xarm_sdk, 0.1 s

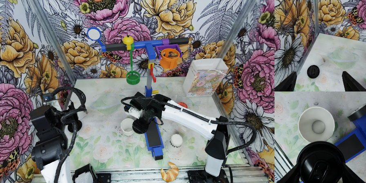R 235 44 171, 13 26 -96, 86 -51 -2, 69. L 237 395 332, 86 28 -42, 31 -95 0, 82. Camera -109 72 860, 64 -2 -77, -3 -100 0
right.set_servo_cartesian([235.3, 44.4, 171.1, -178.8, -16.8, 59.3])
right.set_gripper_position(624)
left.set_servo_cartesian([236.9, 395.0, 331.9, -180.0, -65.2, 17.9])
left.set_gripper_position(737)

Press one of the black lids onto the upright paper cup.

right.set_servo_cartesian([248.0, 75.4, 167.5, -179.0, -17.0, 59.2])
right.set_gripper_position(576)
left.set_servo_cartesian([237.1, 395.1, 332.0, -180.0, -65.2, 17.9])
left.set_gripper_position(742)
